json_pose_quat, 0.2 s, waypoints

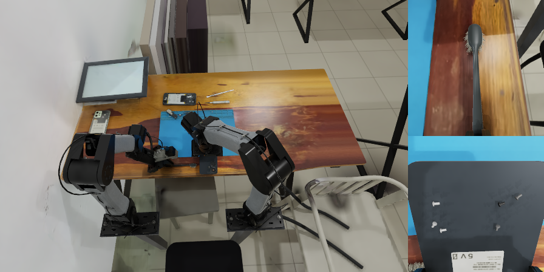R 259 -69 64, 21 -8 -98, -5 -100 7, 73. L 228 88 20, -3 -72 -70, -100 3 1, 8. Camera -168 -43 890, 52 -1 -85, -4 -100 -1
{"right": {"position": [0.259, -0.069, 0.064], "rotation": [0.039, 0.994, -0.020, 0.104], "gripper": 0.073}, "left": {"position": [0.228, 0.088, 0.020], "rotation": [0.284, 0.643, -0.660, 0.267], "gripper": 0.008}}

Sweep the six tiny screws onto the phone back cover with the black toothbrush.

{"right": {"position": [0.279, -0.057, 0.057], "rotation": [0.003, 0.999, -0.003, 0.050], "gripper": 0.067}, "left": {"position": [0.228, 0.089, 0.020], "gripper": 0.001}}
